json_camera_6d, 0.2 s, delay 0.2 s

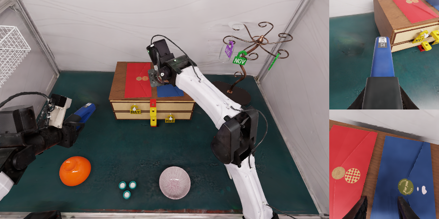R -19 -133 734, -15 -10 98, 97 -21 13, 43. L -297 51 588, 24 -23 94, 96 23 -19, 34. Camera 688, 3 -61 -79
{"right": {"position": [-0.019, -0.133, 0.734], "rotation": [-0.195, -0.972, -0.129, 0.969, -0.211, 0.125], "gripper": 0.043}, "left": {"position": [-0.297, 0.051, 0.588], "rotation": [0.171, -0.947, -0.273, 0.956, 0.226, -0.185], "gripper": 0.034}}

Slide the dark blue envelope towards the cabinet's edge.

{"right": {"position": [-0.021, -0.135, 0.732], "rotation": [-0.183, -0.974, -0.135, 0.974, -0.199, 0.108], "gripper": 0.044}, "left": {"position": [-0.292, 0.022, 0.569], "rotation": [0.186, -0.901, -0.393, 0.946, 0.272, -0.177], "gripper": 0.000}}
